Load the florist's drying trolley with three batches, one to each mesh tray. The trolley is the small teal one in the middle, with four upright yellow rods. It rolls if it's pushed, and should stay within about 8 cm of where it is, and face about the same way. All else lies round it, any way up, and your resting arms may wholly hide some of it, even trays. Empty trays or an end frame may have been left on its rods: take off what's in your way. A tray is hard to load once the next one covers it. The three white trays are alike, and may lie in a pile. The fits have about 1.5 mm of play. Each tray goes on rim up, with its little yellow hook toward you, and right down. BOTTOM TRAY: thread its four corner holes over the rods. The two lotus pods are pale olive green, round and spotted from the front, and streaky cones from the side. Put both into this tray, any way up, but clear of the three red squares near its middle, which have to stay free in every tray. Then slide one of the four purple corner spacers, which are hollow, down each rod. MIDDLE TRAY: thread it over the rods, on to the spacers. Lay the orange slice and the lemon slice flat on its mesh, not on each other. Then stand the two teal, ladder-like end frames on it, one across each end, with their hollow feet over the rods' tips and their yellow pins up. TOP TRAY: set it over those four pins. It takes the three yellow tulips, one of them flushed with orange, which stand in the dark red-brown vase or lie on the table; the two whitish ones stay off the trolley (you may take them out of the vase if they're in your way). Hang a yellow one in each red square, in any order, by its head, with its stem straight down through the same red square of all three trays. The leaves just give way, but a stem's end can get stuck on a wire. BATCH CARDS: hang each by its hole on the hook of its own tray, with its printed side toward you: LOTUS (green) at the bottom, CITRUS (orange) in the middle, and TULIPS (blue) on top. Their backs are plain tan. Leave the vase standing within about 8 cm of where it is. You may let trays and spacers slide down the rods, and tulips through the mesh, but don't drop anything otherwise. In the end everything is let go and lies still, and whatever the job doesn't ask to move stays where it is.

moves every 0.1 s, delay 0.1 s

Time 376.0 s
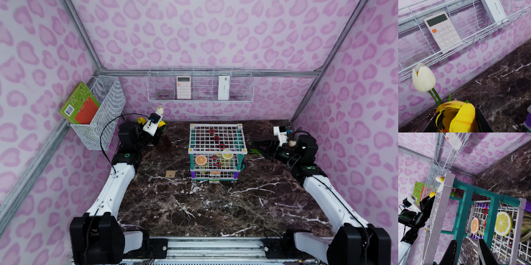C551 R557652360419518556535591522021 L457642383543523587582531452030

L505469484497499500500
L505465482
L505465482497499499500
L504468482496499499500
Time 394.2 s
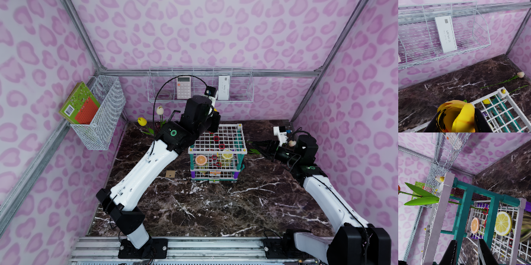C551 R557652360419518556535591522021 L513617373539541582591498458029

L500501501
L500502501
L500502500
L500502500
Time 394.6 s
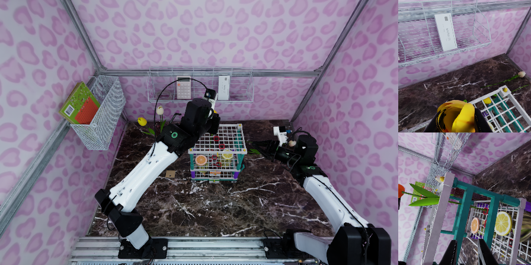C551 R557652360419518556535591522021 L513620373539541582591498458029

L500502500
L500502500
L500502500
L500502500
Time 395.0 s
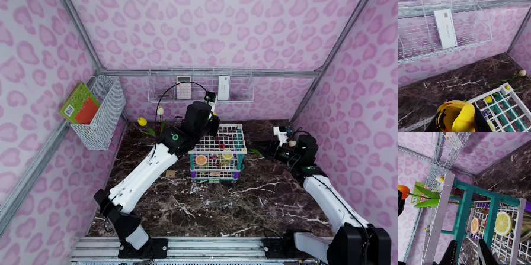C551 R557652360419518556535591522021 L513622374539541582591498458029

L499502500
L499502500
L499502500501500499500
L499502500
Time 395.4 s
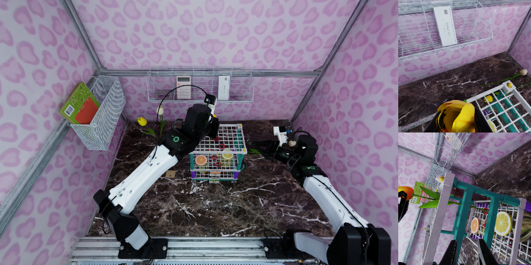C551 R557652360419518556535591522021 L513625374539541582591498458029

L499503500
L499505499500500499500
L499502499
hold
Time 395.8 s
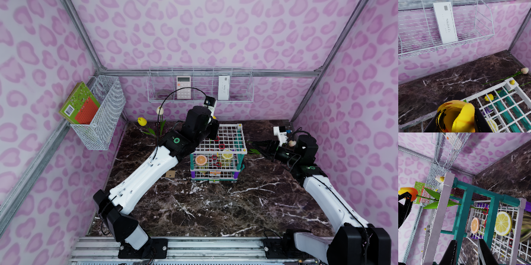C551 R557652360419518556535591522021 L512627374539542582591498458029

L500497500
L500496500
L500497499
hold
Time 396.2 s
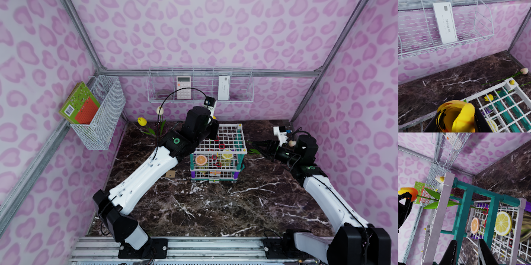C551 R557652360419518556535591522021 L512627374539541582591497458029

hold
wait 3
L501502500
L501503501
L502505501
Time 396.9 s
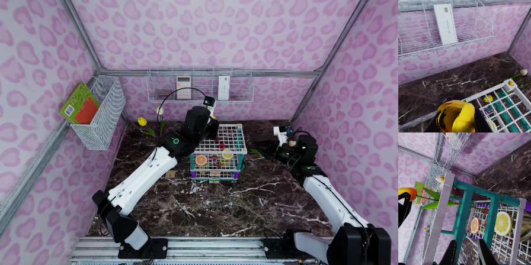C551 R557652360419518556535591522021 L512627373539541582591497458029

L502506501
L502507501
L502507501
L501505501
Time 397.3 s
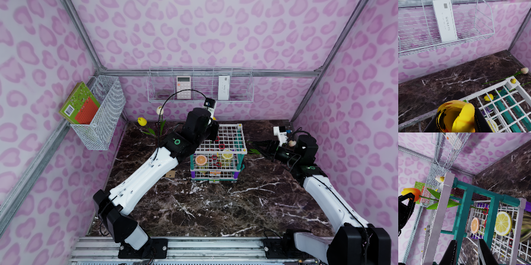C551 R557652360419518556535591522021 L513629374539542582591497458029

L501504500
L500503500
L500502500
L500503500
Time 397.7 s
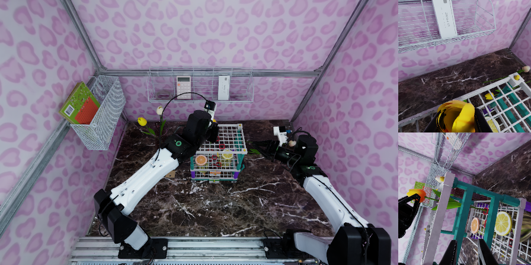C551 R557652360419518556535591522021 L513632374539542582591497458029

L500504501
L500504500
L500504501
L500503501
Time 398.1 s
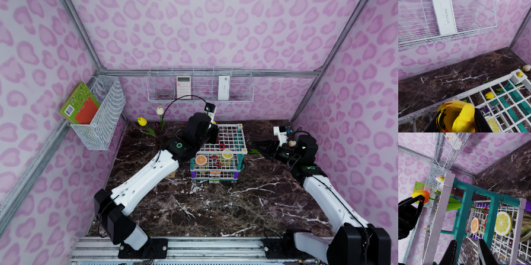C551 R557652360419518556535591522021 L513635374539542582591497458029

L500502501
L500503501
L500504501
L500504501
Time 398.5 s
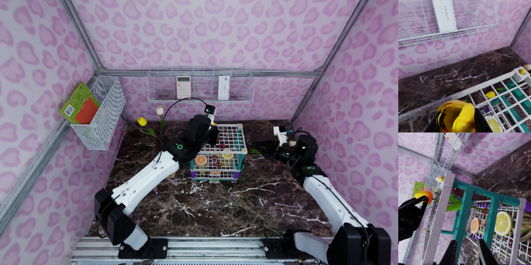C551 R557652360419518556535591522021 L513637374539542582591497458029

L500505501
L499504501
L499504501500500500500
L499504500
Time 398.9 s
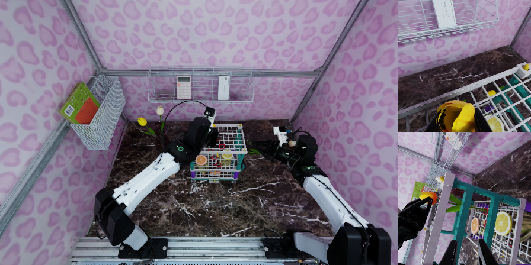C551 R557652360419518556535591522021 L513640374539542582591497458029

L499504500
L499505500
hold
L499498501
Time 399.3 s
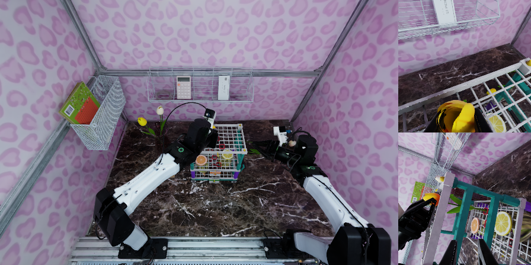C551 R557652360419518556535591522021 L513642374539543582591497458029

L499498500
L499498500
L499498500
hold
hold
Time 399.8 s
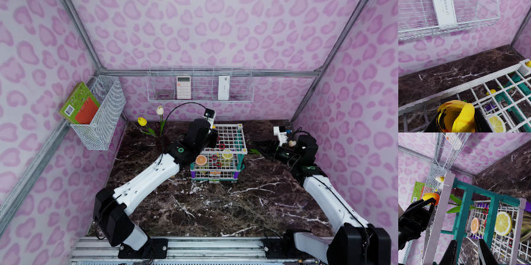C551 R557652360419518556535591522021 L513642374539542582591497458029

hold
hold
L501500500499500501516
L501500500499500501516
L499499495499500501510
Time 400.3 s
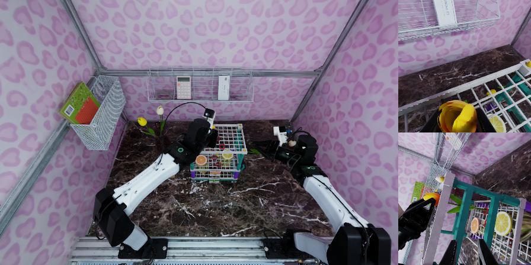C551 R557652360419518556535591522021 L513642374539542582591497458039

L497498490
L493495482498500502500
L487493475497499502500
L484492472497499501500
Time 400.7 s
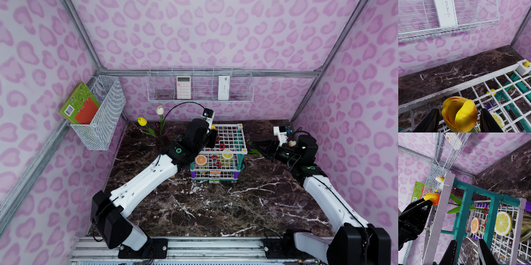C551 R557652360419518556535591522021 L511639372539541582591497458043

L481492473497498501500
L474490486497494499509
L468489498497491498509
L461494508497487497507
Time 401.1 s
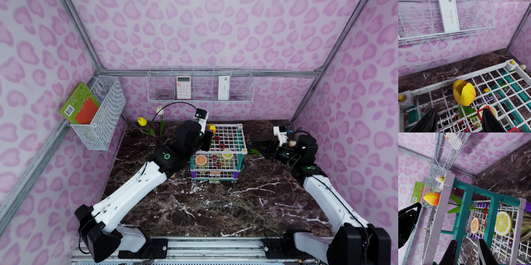C551 R557652360419518556535591522021 L505632365540539583591494459049

L456495515497484497500
L463495513497485497500
L462497510497484496500
L460499509497483496500
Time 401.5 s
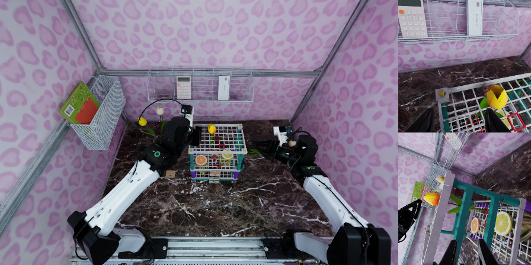C551 R557652360419518556535591522021 L493631369529540587596490473054

L461500508497484497500
L458503507497483497500
L456506506497482497500
L459507504496483497500
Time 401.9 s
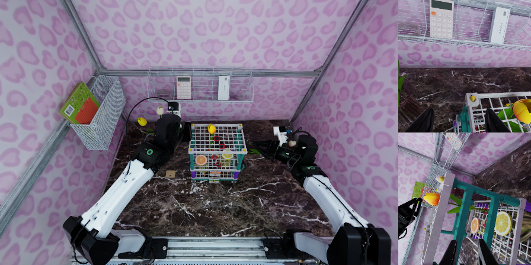C551 R557652360419518556535591522021 L480629372517540590598485489054

L457510502496482497500
L456512501495481497500
L459513501495483498500
L457513499496482497500
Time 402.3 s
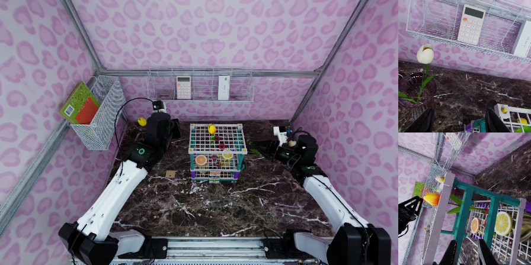C551 R557652360419518556535591522021 L467629373503540592598480506054

L456513498497481496500
L461512497497483497500
L459512499499481495500
L458513500500480493500
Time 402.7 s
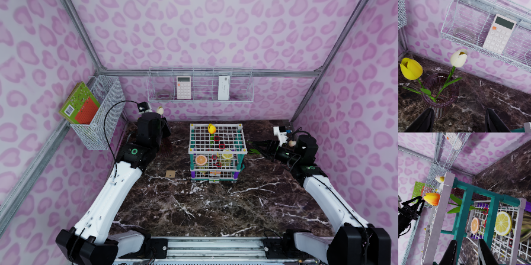C551 R557652360419518556535591522021 L455630373489541591594475523054

L466513500500484494500
L471513503501486495500
L477513504502488495500
L477515505501488496500
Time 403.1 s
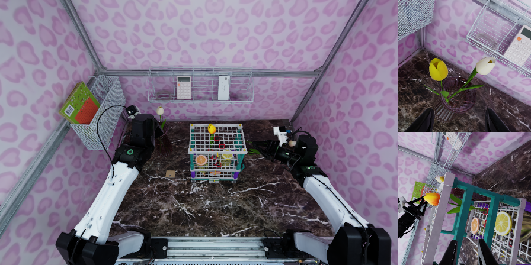C551 R557652360419518556535591522021 L444634373478542588588470537054

L481515506501491497500
L485512507500493498500
L489513508499495499500
L491512508499496500500
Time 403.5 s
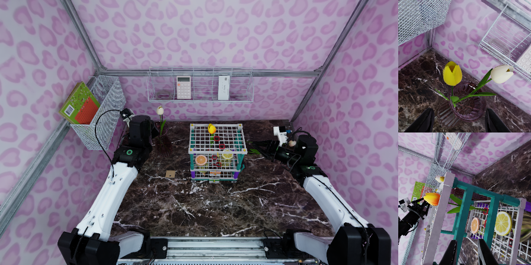C551 R557652360419518556535591522021 L439637374472541587583466543054

L494514508498497500500
L495517509497498501500
L496518509496498501500
L495519510495498501500
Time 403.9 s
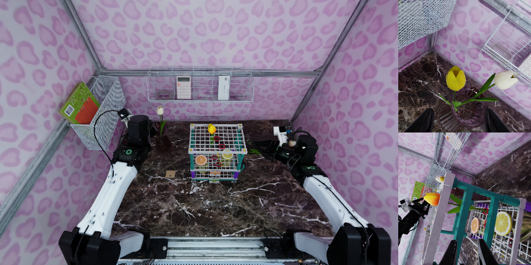C551 R557652360419518556535591522021 L437637375470540587582464545054

L496518509495498501500
L498515507496499501500
L500512505497500501500
L500510504
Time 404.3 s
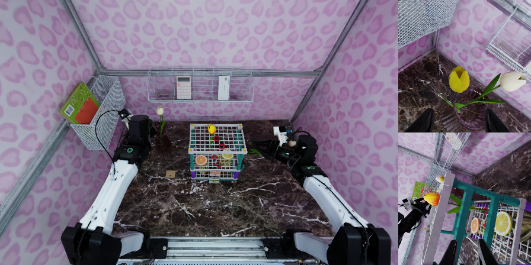C551 R557652360419518556535591522021 L435639376469542585582465546054

L500511504
L500511504497500501500
L500511504497500501500
L500508503
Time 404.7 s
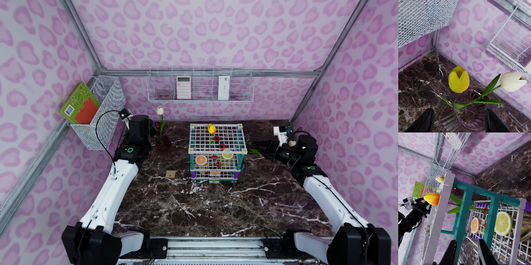C551 R557652360419518556535591522021 L436640377469542585582466547054

L499504501
hold
hold
hold
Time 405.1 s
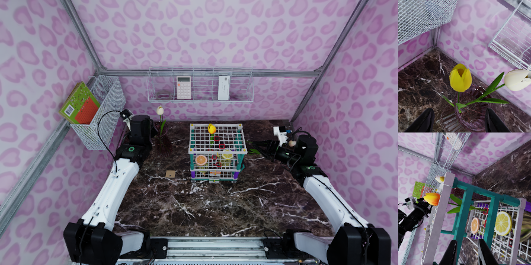C551 R557652360419518556535591522021 L435642377469543584582467547054

hold
L500500504501500500500
L498500508502500500500
L497503514503500501500
L496505518503500501500
L496508520
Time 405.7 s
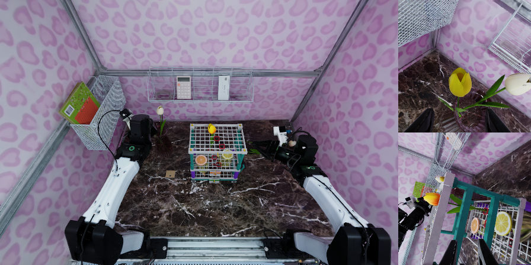C551 R557652360419518556535591522021 L434642379468542585582467547054

L495508520
L494507519
L495506519
L495505518501500500500
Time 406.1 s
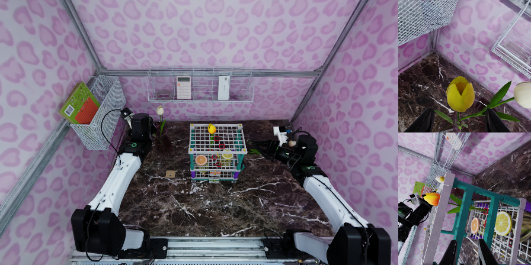C551 R557652360419518556535591522021 L432646385467541585582467548054

L496504517
L497500514
L497495513
L498491511503501500500
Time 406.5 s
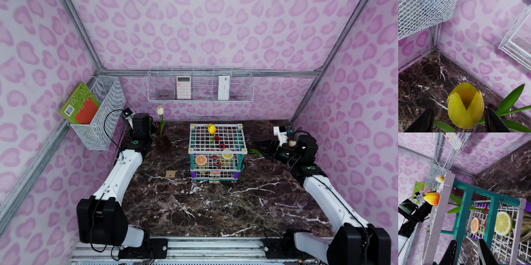C551 R557652360419518556535591522021 L430651389467544584581469549054

L498491510503500500500
L499489508
L501488506503500500500
L501488505503500500500
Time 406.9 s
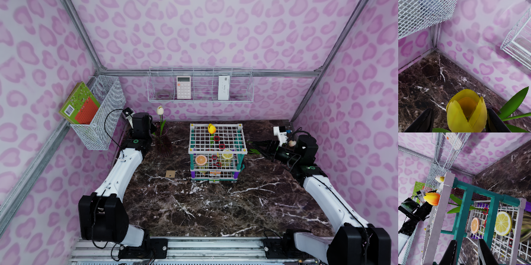C551 R557652360419518556535591522021 L430652391467544583581469549054

L500488504503500500500
L500489504503500500495
L500491503503500500495
L500494502502500500490
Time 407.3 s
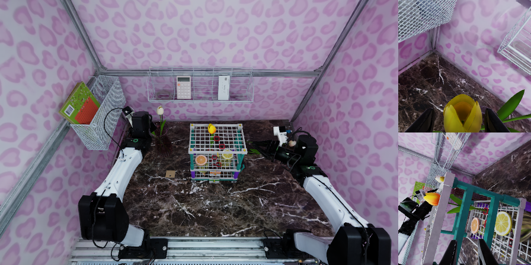C551 R557652360419518556535591522021 L430650391467542584582468548051

L500498501501500500490
L500499501500500500490
L500500501500500500490
L500500500500500500490
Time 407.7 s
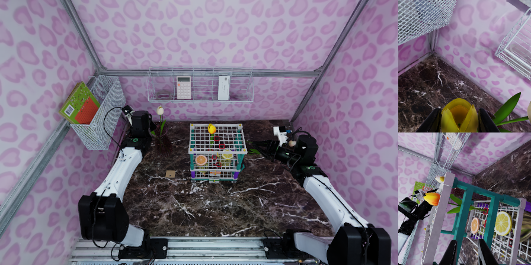C551 R557652360419518556535591522021 L430649392467541585582467548037

L500501500500500500490
L500501499500500500490
L500501499500500500490
L500501499500500500495
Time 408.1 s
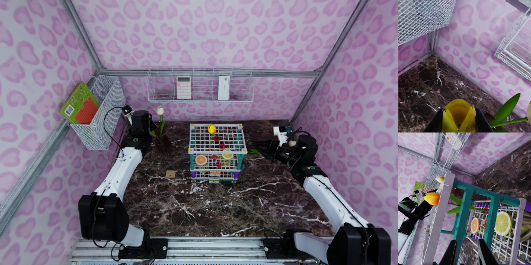C551 R557652360419518556535591522021 L430649392467541585582467548030

L500501499500500500495
L500499498499500500495
L499498497498501500505
L498493496
L496489494497501500500
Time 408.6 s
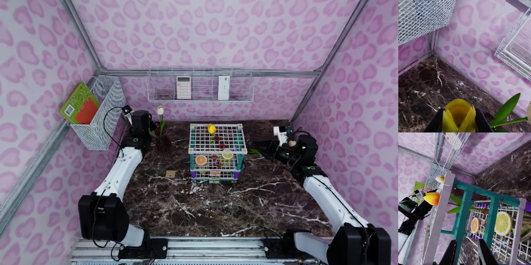C551 R557652360419518556535591522021 L430649392467541585582467548030

L494479492
L492473490
L491467488499501500500
L491465487
